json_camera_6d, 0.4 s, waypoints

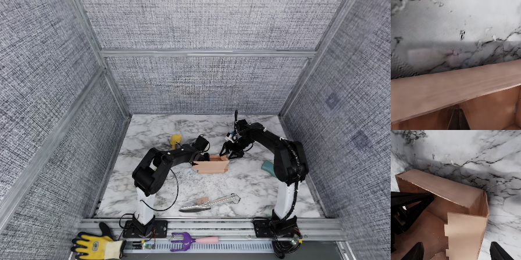R 173 148 921, -57 62 55, 82 33 47, 67. L 62 199 956, 41 42 81, 91 -27 -32, 0. Camera 881, 0 -64 -77
{"right": {"position": [0.173, 0.148, 0.921], "rotation": [-0.109, -0.714, 0.692, 0.818, 0.332, 0.471], "gripper": 0.067}, "left": {"position": [0.062, 0.199, 0.956], "rotation": [-0.084, -0.870, 0.487, 0.909, -0.267, -0.321], "gripper": 0.000}}

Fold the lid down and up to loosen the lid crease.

{"right": {"position": [0.160, 0.159, 0.931], "rotation": [-0.080, -0.697, 0.712, 0.849, 0.327, 0.415], "gripper": 0.054}, "left": {"position": [0.062, 0.199, 0.956], "rotation": [-0.083, -0.869, 0.487, 0.909, -0.267, -0.321], "gripper": 0.000}}
